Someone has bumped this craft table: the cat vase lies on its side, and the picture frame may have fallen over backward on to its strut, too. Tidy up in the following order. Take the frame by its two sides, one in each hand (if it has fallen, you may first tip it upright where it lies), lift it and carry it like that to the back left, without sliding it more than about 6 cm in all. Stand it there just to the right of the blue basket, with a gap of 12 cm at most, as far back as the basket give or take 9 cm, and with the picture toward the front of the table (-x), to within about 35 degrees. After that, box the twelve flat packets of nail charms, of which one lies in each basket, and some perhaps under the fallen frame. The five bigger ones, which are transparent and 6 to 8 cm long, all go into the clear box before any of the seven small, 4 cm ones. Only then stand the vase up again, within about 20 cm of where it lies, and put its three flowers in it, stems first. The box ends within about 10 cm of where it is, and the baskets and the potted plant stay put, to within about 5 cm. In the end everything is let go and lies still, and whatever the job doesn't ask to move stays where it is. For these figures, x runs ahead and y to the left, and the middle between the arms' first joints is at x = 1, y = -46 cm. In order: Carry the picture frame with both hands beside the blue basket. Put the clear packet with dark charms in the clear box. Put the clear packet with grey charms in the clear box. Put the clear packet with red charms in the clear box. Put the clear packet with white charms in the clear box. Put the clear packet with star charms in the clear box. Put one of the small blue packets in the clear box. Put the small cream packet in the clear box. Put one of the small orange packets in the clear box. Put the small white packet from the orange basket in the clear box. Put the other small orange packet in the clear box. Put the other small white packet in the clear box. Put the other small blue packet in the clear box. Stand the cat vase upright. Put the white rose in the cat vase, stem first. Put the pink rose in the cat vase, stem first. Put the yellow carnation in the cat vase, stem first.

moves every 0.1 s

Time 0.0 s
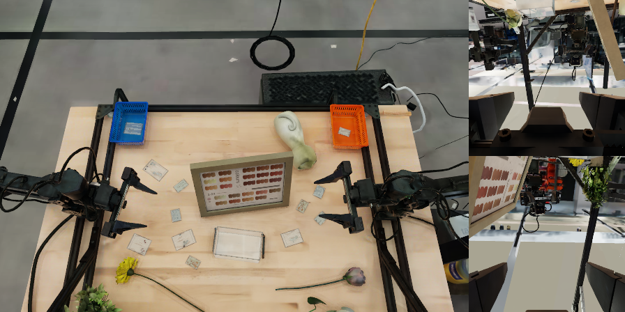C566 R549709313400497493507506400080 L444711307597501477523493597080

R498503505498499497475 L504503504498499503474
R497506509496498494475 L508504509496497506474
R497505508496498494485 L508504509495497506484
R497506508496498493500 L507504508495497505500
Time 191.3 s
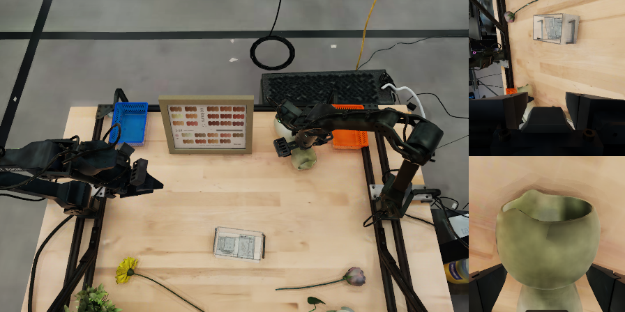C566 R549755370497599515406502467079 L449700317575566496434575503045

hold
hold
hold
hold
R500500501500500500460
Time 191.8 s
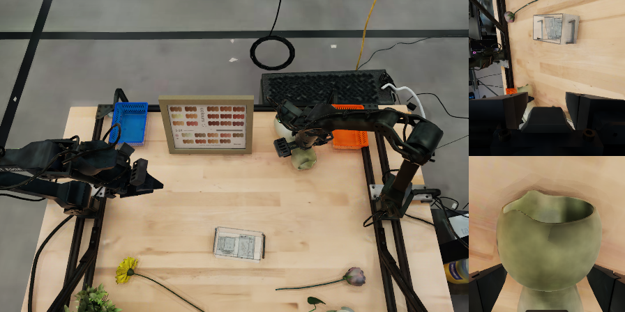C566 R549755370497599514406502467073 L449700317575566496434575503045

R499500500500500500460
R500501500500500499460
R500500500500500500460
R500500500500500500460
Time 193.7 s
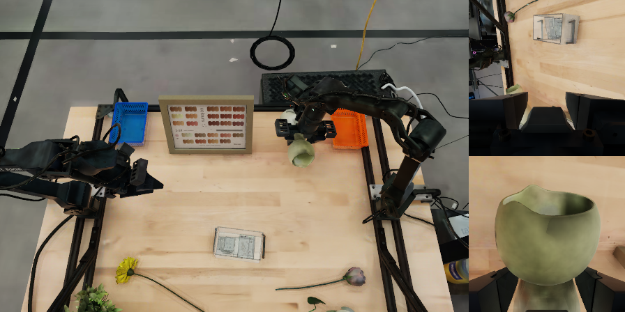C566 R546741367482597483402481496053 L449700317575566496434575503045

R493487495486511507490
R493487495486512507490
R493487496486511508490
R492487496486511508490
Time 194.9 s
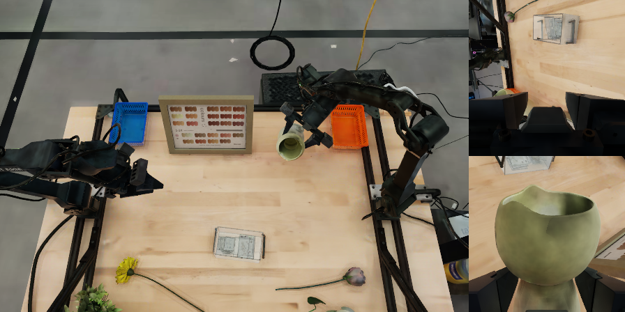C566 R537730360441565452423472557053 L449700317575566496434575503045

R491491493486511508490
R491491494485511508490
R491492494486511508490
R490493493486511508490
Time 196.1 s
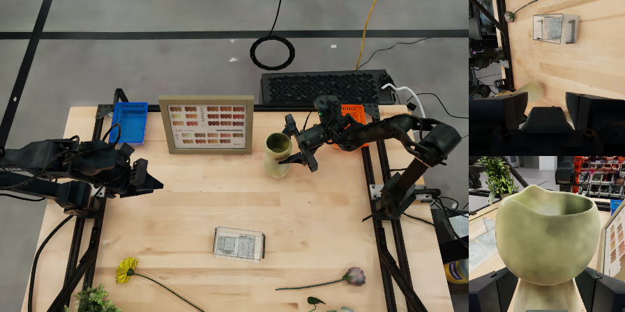C566 R525727352408519465465503594053 L449700317575566496434575503045

R497504498496503503490
R498504499
R500505500
R499503501
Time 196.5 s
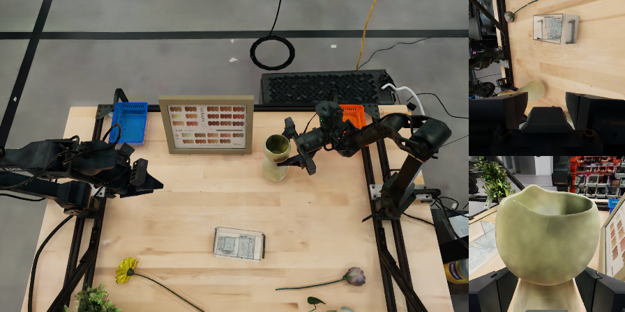C566 R525730352408517466466505594053 L449700317575566496434575503045

R499503500
R499503500
R500503500500501501490
hold
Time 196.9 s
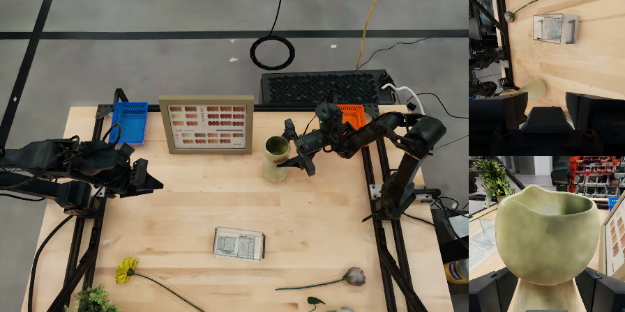C566 R525731352407517467467505594053 L449700317575566496434575503045

hold
hold
hold
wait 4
R499499500501500500523
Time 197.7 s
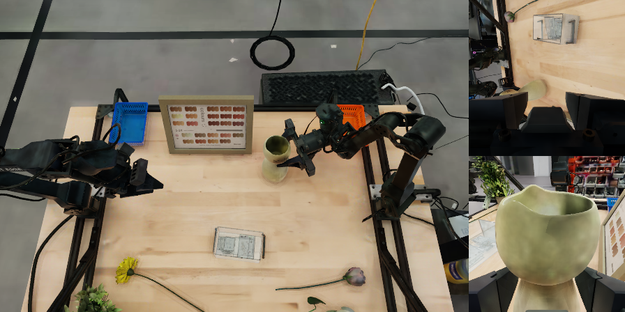C566 R525731352407517467467505594054 L449700317575566496434575503045

R499500500501500500523
R500500500500500500520
hold
hold
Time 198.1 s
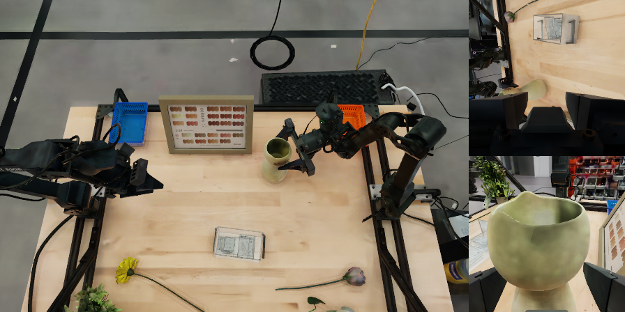C566 R525731352407516467467503594075 L449700317575566496434575503045

hold
hold
R509499503
R518497507
R527496508
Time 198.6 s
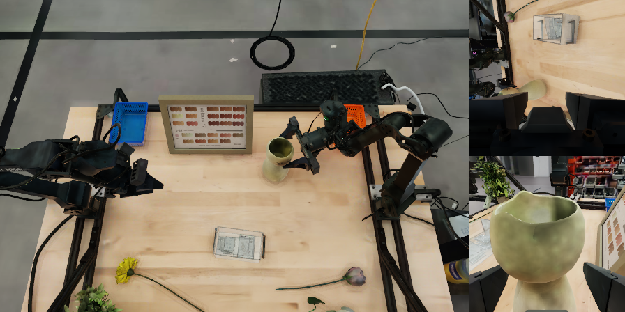C566 R529730353407516467467504594075 L449700317575566496434575503045

R531495508501499501500
R520496505
R517496497505496500500
R518495492507494500500
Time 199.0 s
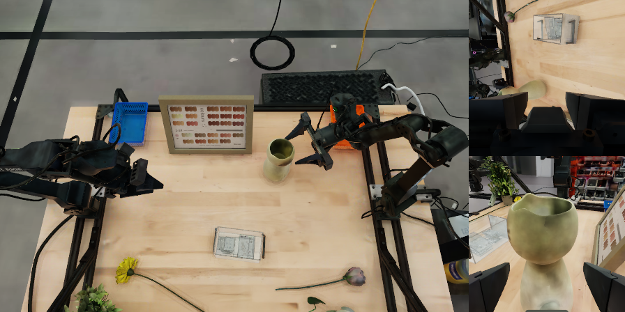C566 R538728354408517465464500593075 L449700317575566496434575503045

R520496492507494500500
R511496496504496501500
R508498494504496500500
R507498492505496500500
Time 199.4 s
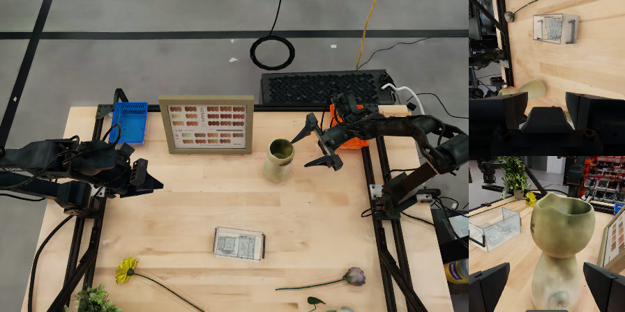C566 R543727351410519460458494590075 L449700317575566496434575503045

R507498492505496501500
R505498495504497501500
R504498496503497501500
R504498496503497500500
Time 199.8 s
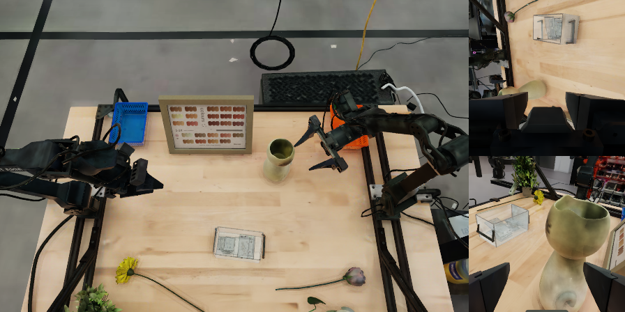C566 R545726349412521457454489588075 L449700317575566496434575503045

R503499496503498500500
R503499496
R503499496502498500500
R503499497
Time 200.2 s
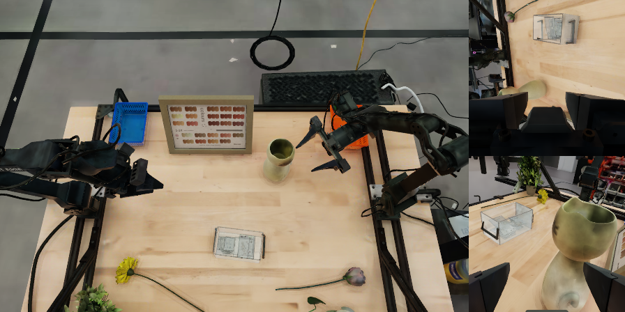C566 R547726347413522455451486586075 L449700317575566496434575503045

hold
hold
hold
hold
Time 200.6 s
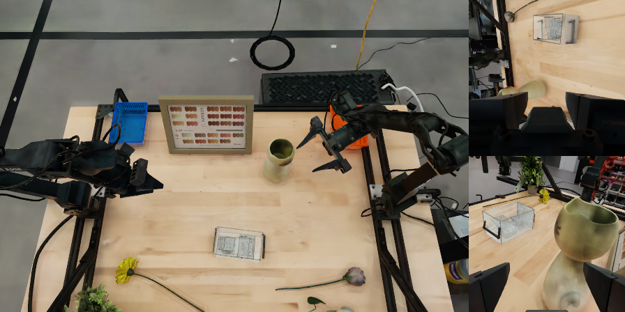C566 R547725347414522455451486586075 L449700317575566496434575503045

R508498489506495500460
R516496479513490501460
R519496472516487501470
R516496473516486501489
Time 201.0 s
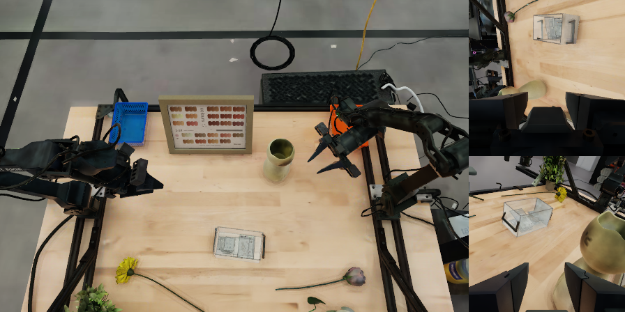C566 R553724339420529447440472575034 L449700317575566496434575503045

R514497471515486500500
R512497470515487501500
R510499469515488501500
R508500468515487501500
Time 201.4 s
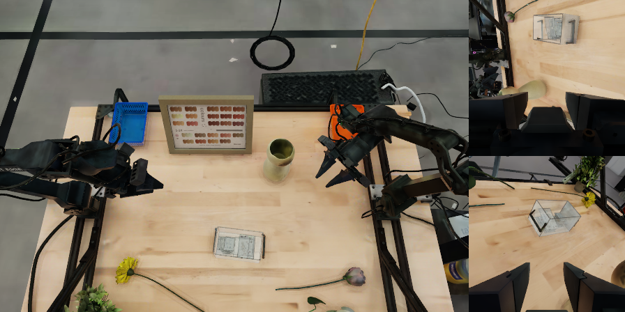C566 R557723327430540440428457555033 L449700317575566496434575503045

R506501467515487500500
R505501467516487500500
R505501467515487500500
R505501467515487501500
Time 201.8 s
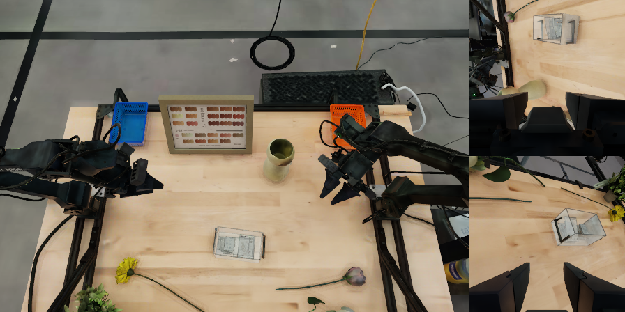C566 R559723314442553438420447530033 L449700317575566496434575503045

R505501467515487501500
R505501467515488501500
R505501467515487501500
R504501467515487500500
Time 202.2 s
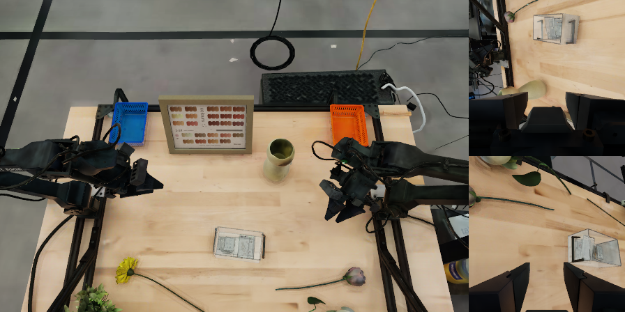C566 R561724300453566441418443502033 L449700317575566496434575503045

R504501467516487500500
R504500468516487501500
R504500468515488501500
R504500468515488501500
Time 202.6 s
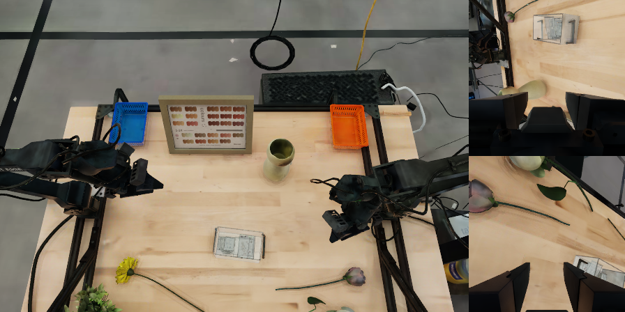C566 R563724289462577448420445477032 L449700317575566496434575503045

R504501467516487501500
R504501468516487501500
R502501468515487501500
R501502469515487501500
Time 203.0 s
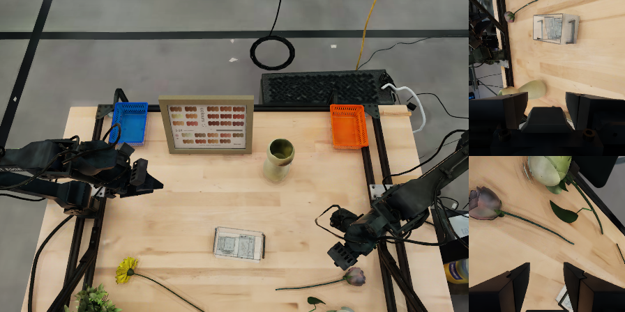C566 R564725275470588462428453448032 L449700317575566496434575503045

R500504470515487501500
R498505470515487501500
R496508471516487500500
R494508471516487501500
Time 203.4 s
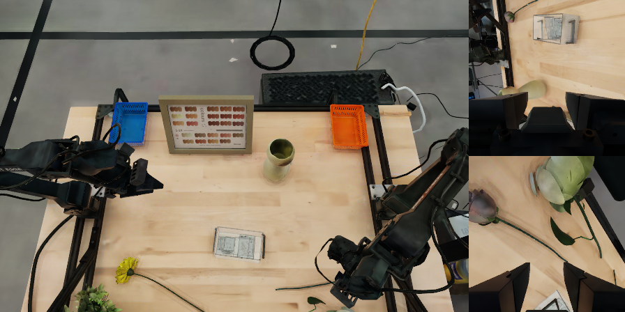C566 R563728263476594476441466427032 L449700317575566496434575503045

R491510472515487501500
R489511473515487501500
R488513473516487500500
R488513473516487500500
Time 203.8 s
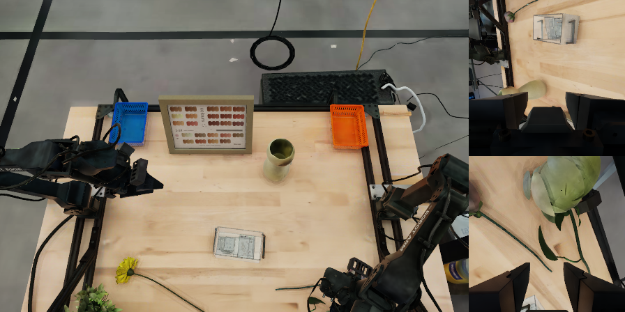C566 R559732252478597493456483412032 L449700317575566496434575503045

R487514474515487501500
R486515475515487501500
R492510485509492500500
R493512491506495500500
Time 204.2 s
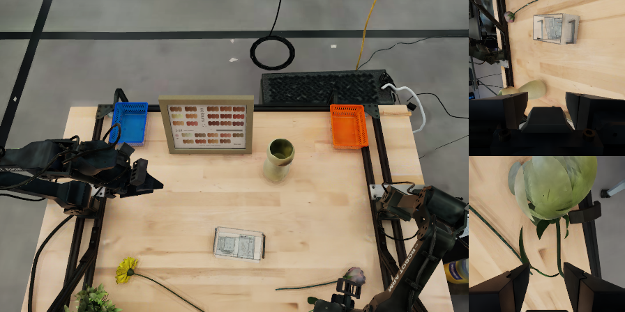C566 R555738244478597505470498405032 L449700317575566496434575503045

R493516493505497500500
R492517493505496500500
R495510495503497500500
R497509498
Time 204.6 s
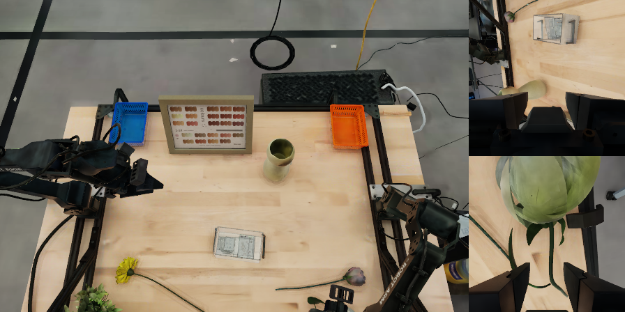C566 R552743242478597509474504403032 L449700317575566496434575503045

R498510500
R498510501
R498508501
R498506501
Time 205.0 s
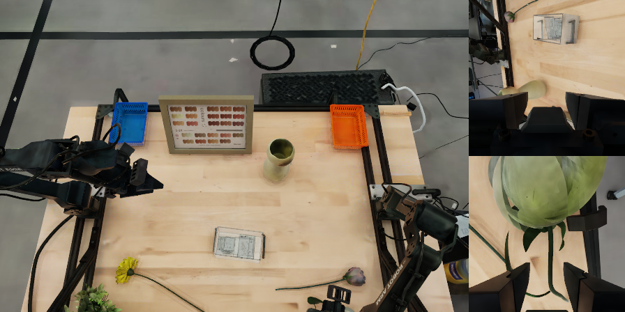C566 R551746242478597509474503404032 L449700317575566496434575503045

R498506501
R499506501
R499506502
R499505501
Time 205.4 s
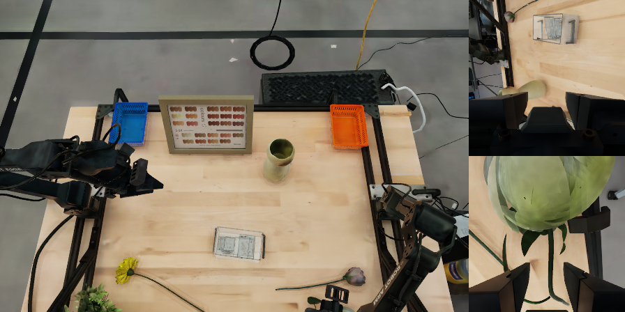C566 R551749242478597510474503404032 L449700317575566496434575503045

R499503501
R500502500
hold
hold
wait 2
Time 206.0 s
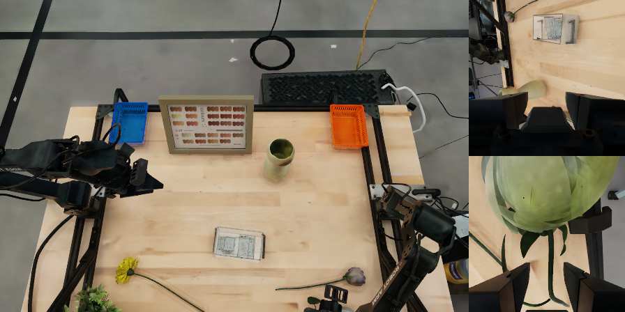C566 R551749242478597510474503404032 L449700317575566496434575503045

R500500501500500500468
R500500501500500500468
R501500500500500500481
hold
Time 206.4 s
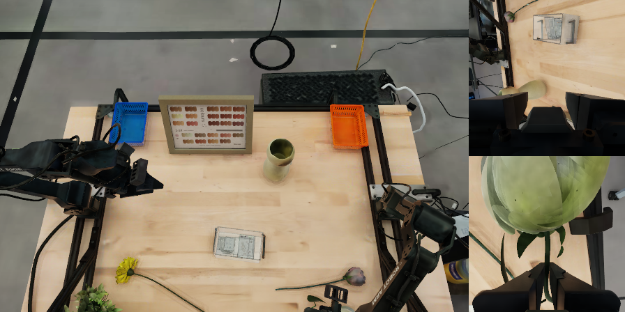C566 R551750242478597510474504404003 L449700317575566496434575503045

hold
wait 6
R499485503501498500499
R499470506502497501499
R497466515505492502499
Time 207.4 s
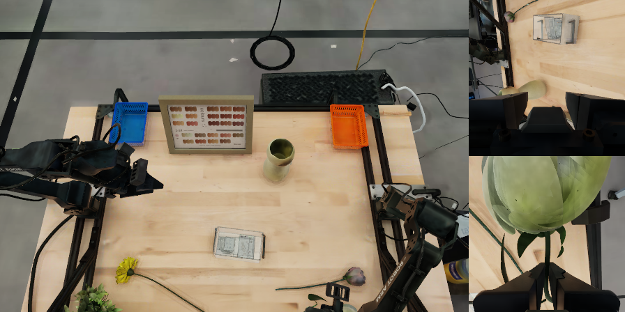C566 R550742244477597511477505403002 L449700317575566496434575503045

R496472525509487502499
R494476529511484502499
R494479529511484501499
R495480528510484502499
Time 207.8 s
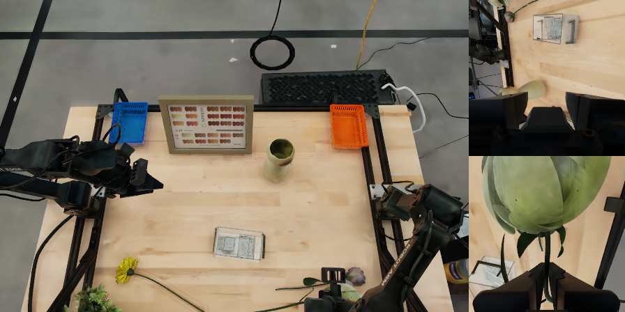C566 R548732255472594518498518402002 L449700317575566496434575503045

R495479528509485502499
R495479528510485502499
R494479529510485502499
R495480529510484502499
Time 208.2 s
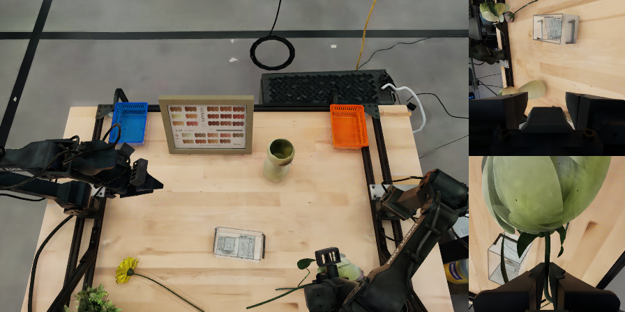C566 R546725264466592522515529405002 L449700317575566496434575503045

R495480529510484502498
R497488517506491501499
R499496506502497500499
R500500500
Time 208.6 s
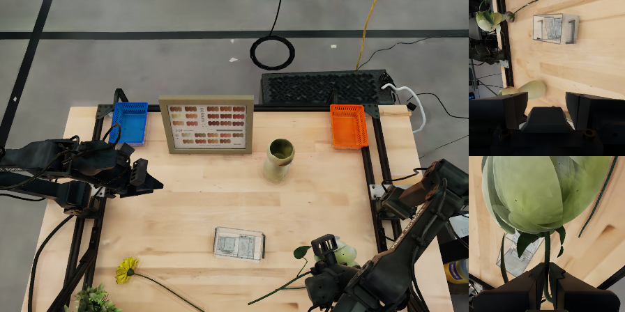C566 R545719271462589524528536411002 L449700317575566496434575503045

hold
hold
R498491511504494501499
R495483522508488502499
R494479529511485502499
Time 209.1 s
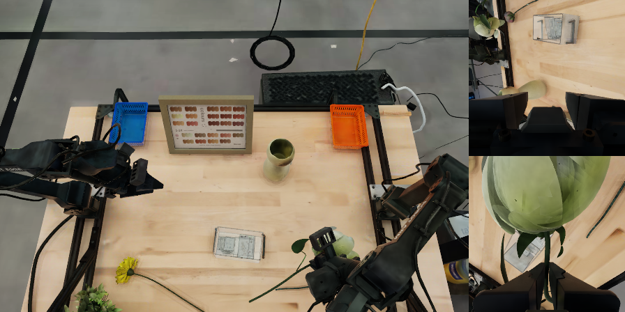C566 R543715277458587526537542417002 L449700317575566496434575503045

R495480529511485502499
R495479528510484502499
R495479528510484501499
R495479528510485500499
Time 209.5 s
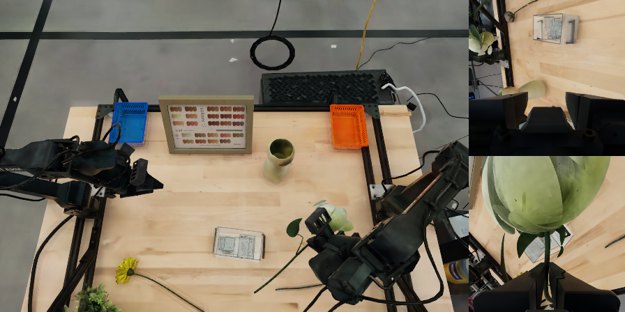C566 R541706288451583527553553434002 L449700317575566496434575503045

R495479528511486500499
R495479528512487499499
R494479528513488498499
R494479528513489497499
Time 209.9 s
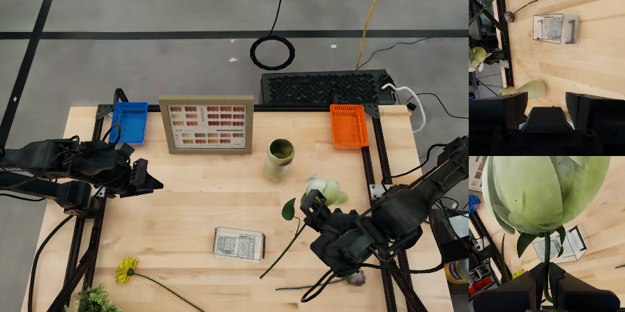C566 R539698299448580531565560453002 L449700317575566496434575503045

R495478529514489496499
R496478529515490494499
R495479529515491493499
R495479529516492493499
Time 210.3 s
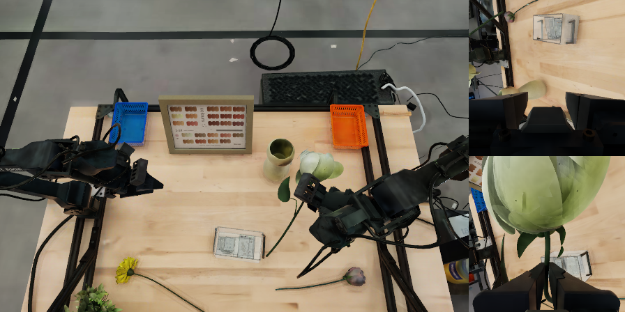C566 R537691309450578538574561472002 L449700317575566496434575503045

R495479528516492493499
R495479529517492493499
R495479529516492493499
R495479529516492492499
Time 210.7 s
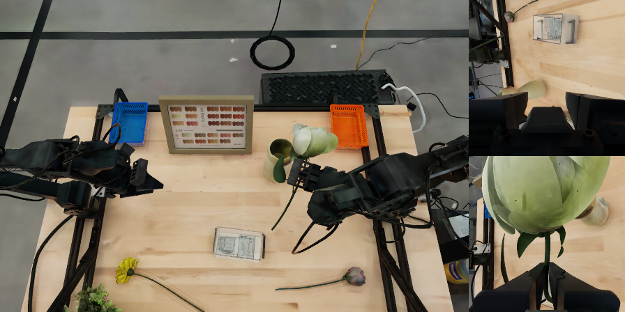C566 R534681322452573550583556497002 L449700317575566496434575503045

R495479528516491492499
R495479528517491493499
R495479528517492493499
R495479528516492493499
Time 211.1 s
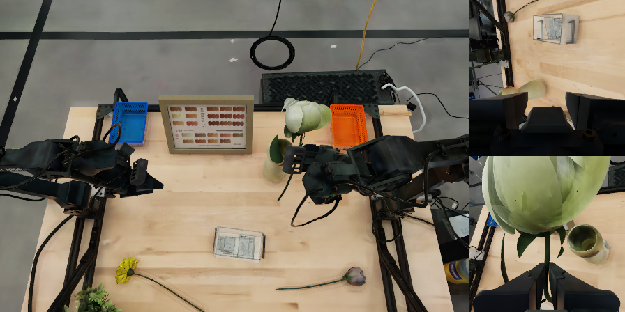C566 R532673333453566559587545519002 L449700317575566496434575503045

R495479529516492493499
R495478529517492493499
R495477529517492493499
R495478528516492493499
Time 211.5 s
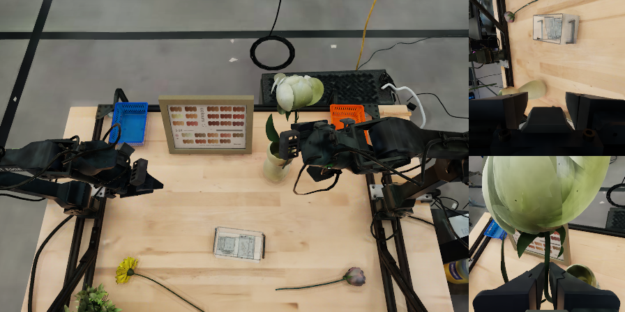C566 R529665345452557567587530538002 L449700317575566496434575503045

R495478528516492493499
R497489519511494495499
R498500509506497497499
R499505504
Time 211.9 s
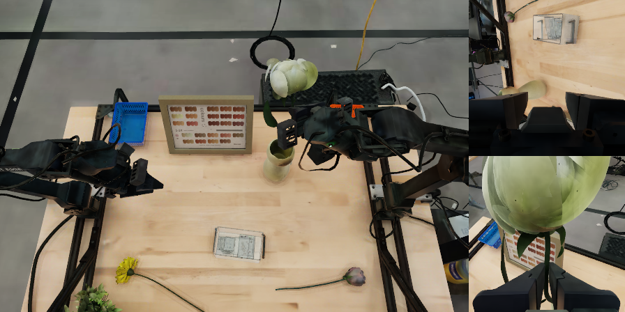C566 R528662351450551570586519548002 L449700317575566496434575503045

R499504504502499499499
R500503504
R500504503502499499498
R499504503502499499499
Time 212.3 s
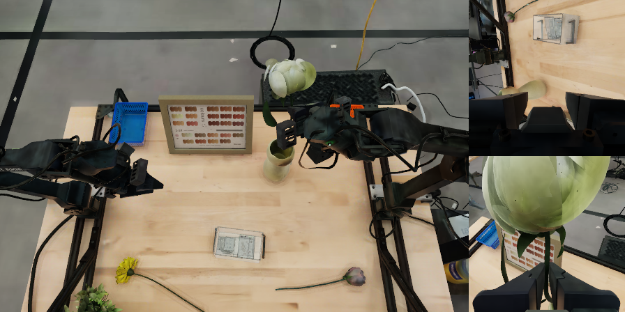C566 R528663353449550571585517549002 L449700317575566496434575503045

R499502502
hold
hold
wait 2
R500508500
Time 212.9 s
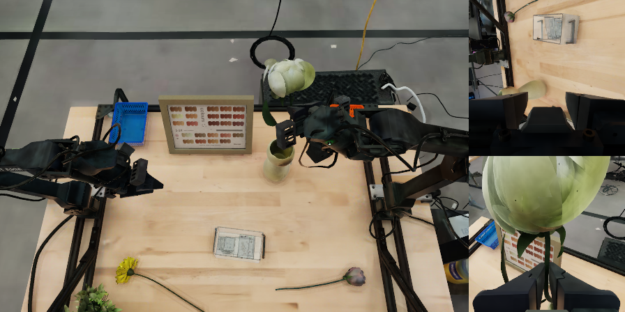C566 R528664353449549571585516550002 L449700317575566496434575503045

R500514500
R500519500
R499520500
R499522500
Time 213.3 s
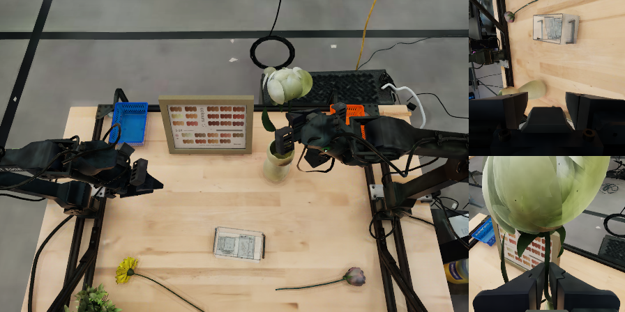C566 R528671353449549571585516550002 L449700317575566496434575503045

R500523500
R500525500501500499499
R499526501
R499528502
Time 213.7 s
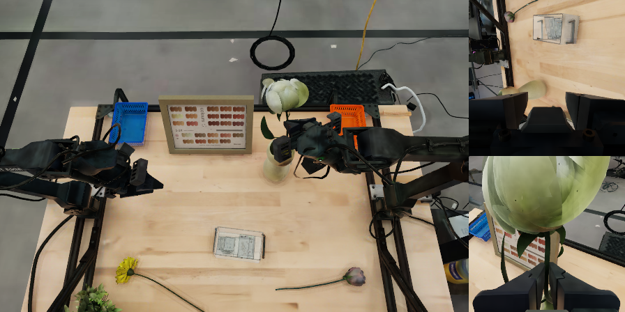C566 R528681353450549571585515550002 L449700317575566496434575503045

R499529501
R499530501
R498531502501500500499
R498531503
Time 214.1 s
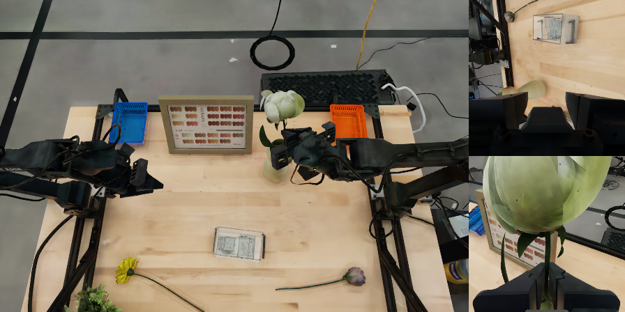C566 R528694354449549571585515550002 L449700317575566496434575503045

R499530503501500501499
R500519502
R499516501501500500499
R499516501
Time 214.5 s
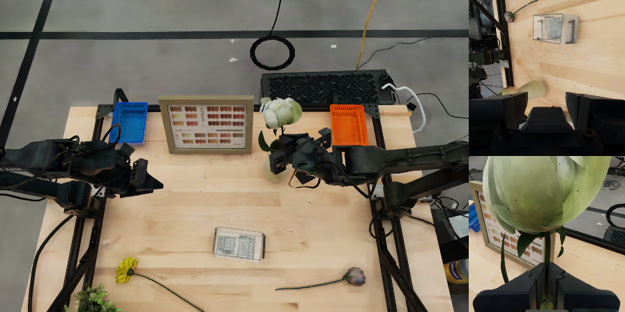C566 R527702354449547572585516550002 L449700317575566496434575503045

R499517501502500500499
R500512501
R500509501
R500509501
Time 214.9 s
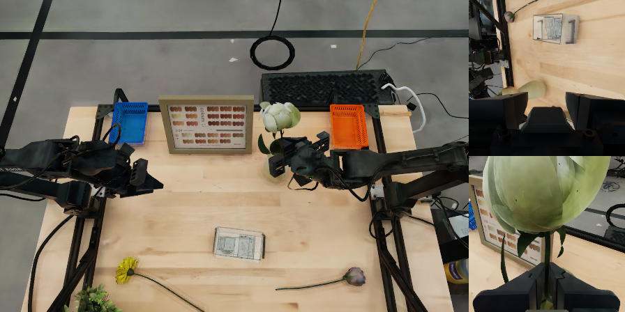C566 R527706355449546572585515551002 L449700317575566496434575503045

R500508501
R500507500
R499505501
R499506500
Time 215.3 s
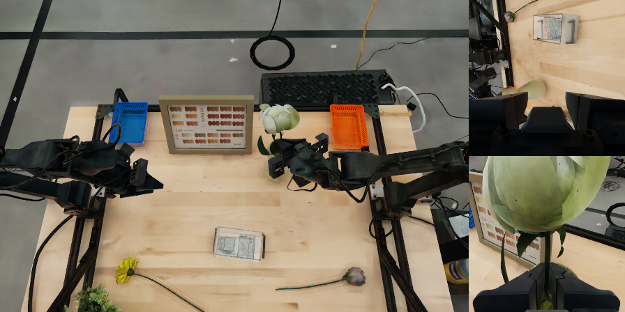C566 R527709355449546573585515551002 L449700317575566496434575503045

R500506501
R500506501501500500499
R500504500
hold
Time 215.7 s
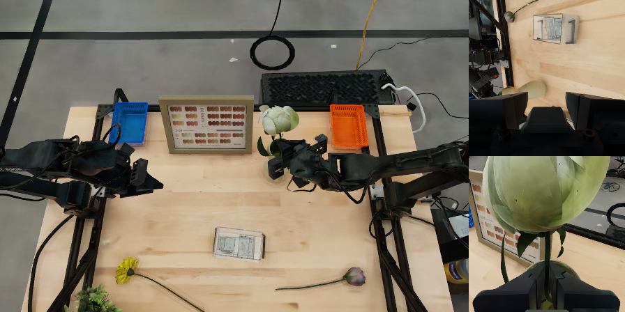C566 R527711355448545573585515551002 L449700317575566496434575503045

hold
hold
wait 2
R500500500500500500531
R500501501500500500531
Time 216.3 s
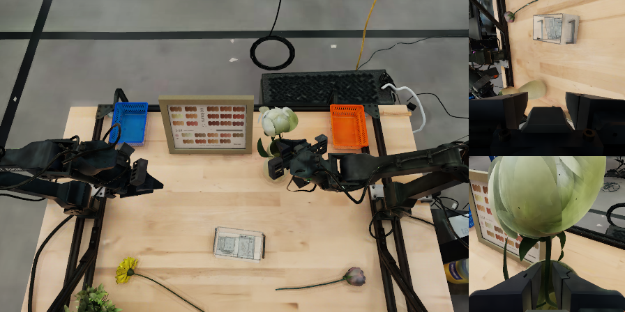C566 R527711355449545573585515551019 L449700317575566496434575503045

R500500500500500500522
hold
hold
hold
